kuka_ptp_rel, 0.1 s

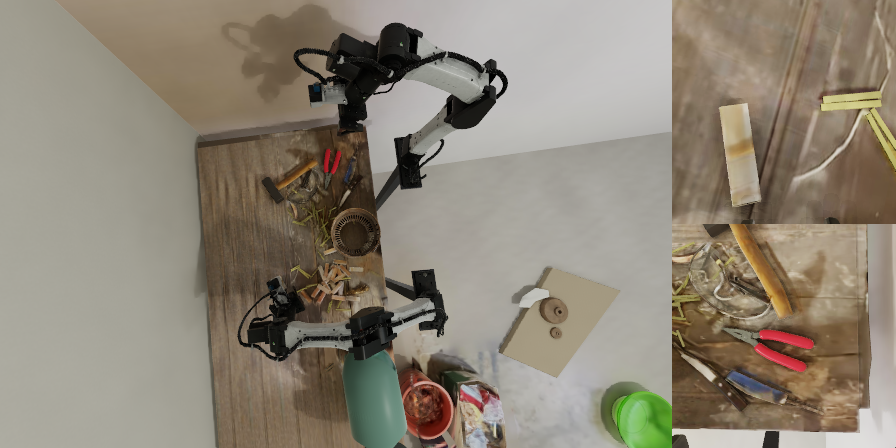R joints -12 78 97 -85 -6 -12, 272 -299 303, 43 1 -90, 3 -100 0, 94. L joints 2 143 121 -67 34 72, 489 183 30, 3 -56 -83, -95 -29 15, 31. Camera 313 93 960, -1 -14 -99, -100 9 0

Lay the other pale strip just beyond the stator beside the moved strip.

L: PTP_REL {A1 -0.73, A2 -1.78, A3 -1.95, A4 1.21, A5 -1.53, A6 -4.81}
L: GRIP(32.1)
